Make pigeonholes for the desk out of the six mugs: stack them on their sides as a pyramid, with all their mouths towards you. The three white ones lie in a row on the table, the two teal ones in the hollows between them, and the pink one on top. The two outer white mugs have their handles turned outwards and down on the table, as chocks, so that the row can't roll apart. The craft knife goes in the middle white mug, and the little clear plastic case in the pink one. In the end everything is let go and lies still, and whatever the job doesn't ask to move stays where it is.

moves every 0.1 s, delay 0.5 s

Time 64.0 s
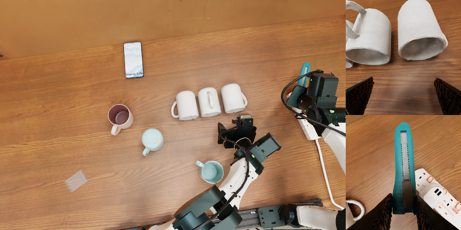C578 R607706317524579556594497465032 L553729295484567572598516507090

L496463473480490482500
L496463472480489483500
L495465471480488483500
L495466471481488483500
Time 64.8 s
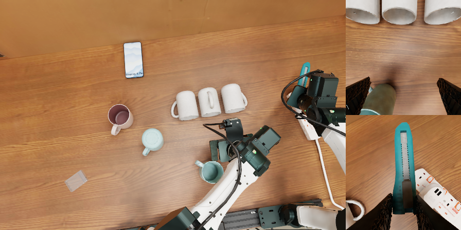C578 R607706317524579556594497465032 L544713274491595530599504517097

L488478475479487486500
L487479478480487486500
L493483486487490488500
L496497487489493490500
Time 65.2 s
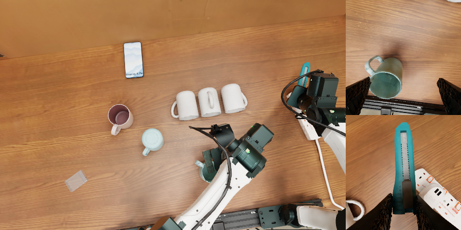C578 R607706317524579556594497465032 L538705262498600504596501529097

L497509487489494492500
L495514488489494494500
L500512492492496495500
L503509494494497496500
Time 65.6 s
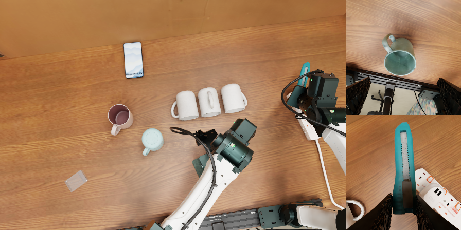C578 R607706317524579556594497465032 L532700255508599485591499541097

L504508495495498496500
L504509496495498497500
L503509496495498498500
L504510496495498499500
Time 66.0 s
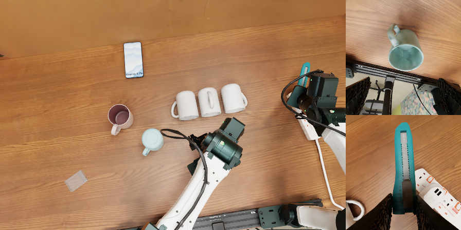C578 R607706317524579556594497465032 L531704251512596476589500545097

L504512495495498499500
L503512496495498499500
L502510496495498500500
L502508497495498500500
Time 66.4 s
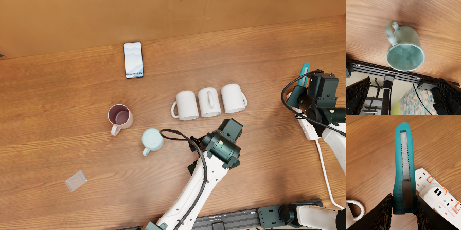C578 R607706317524579556594497465032 L532705250514596475589498545097

L502508497495498500500
L502507497495498500500
L502508497495498500500
L501507498496498500500
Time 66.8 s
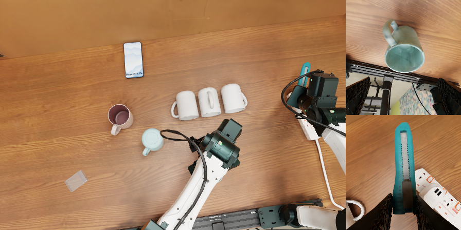C578 R607706317524579556594497465032 L532707250515595474589498545097

L500504498
hold
hold
hold
hold
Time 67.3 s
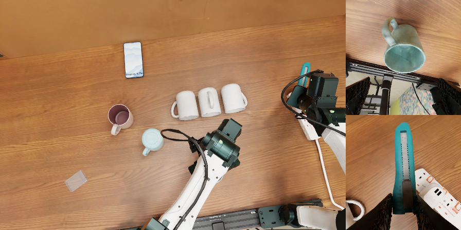C578 R607706317524579556594497465032 L532708249515595472589500546097

L501511500
L501519500501501500500
L500518498
L500516497
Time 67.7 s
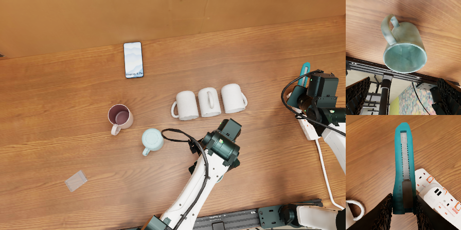C578 R607706317524579556594497465032 L533708249516594471588500547097

L501513499
L501513498
L500511498500502500500
L500508498
L500507498
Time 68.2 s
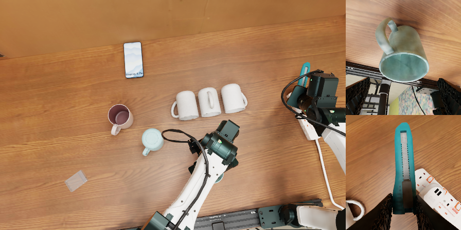C578 R607706317524579556594497465032 L533714249516594471588499547097

L500507499500501500500
L500508499
L500508500
L500505499
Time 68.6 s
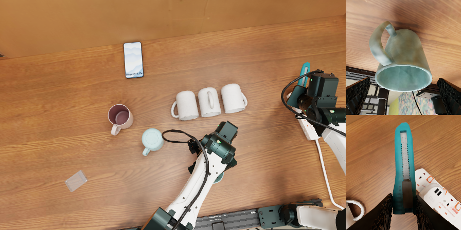C578 R607706317524579556594497465032 L533718249516594471588499547097

L500502499
hold
hold
hold
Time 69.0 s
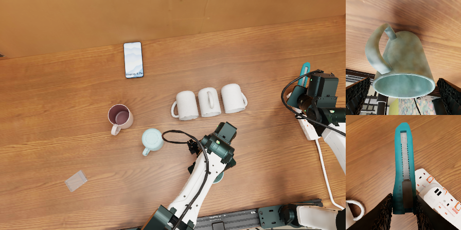C578 R607706317524579556594497465032 L533721249516594471588499547097

L501500500500501500460
L501500500500501500460
L500500500500500500460
L500500500500500500460
L500500500500500500460
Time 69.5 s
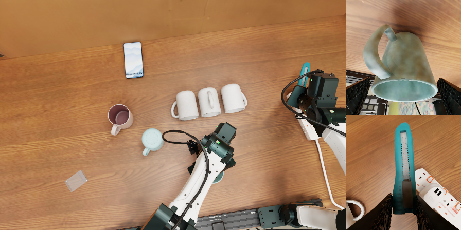C578 R607706317524579556594497465032 L533722249516594471588499547097

L501493503503501499490
L501487507505502499490
L500479511510503499490
L500473516514505499490
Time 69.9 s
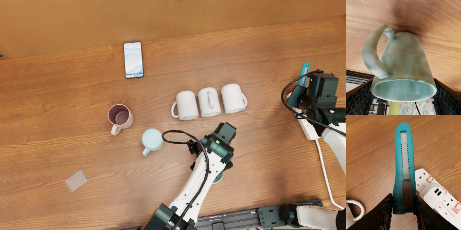C578 R607706317524579556594497465032 L533722249516594471588499547076

L497467522521506500490
L496463526526507501490
L494462529529508502490
L492465531530508504490
L490466532531507505490
L489467531531506505490
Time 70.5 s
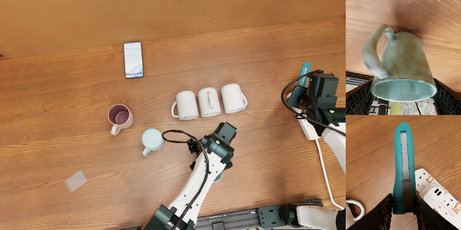C578 R607706317524579556594497465032 L532720251514596476590498545077

L487467530530504506490
L485469527529503507490
L485471528528502508490
L485470528528502508490
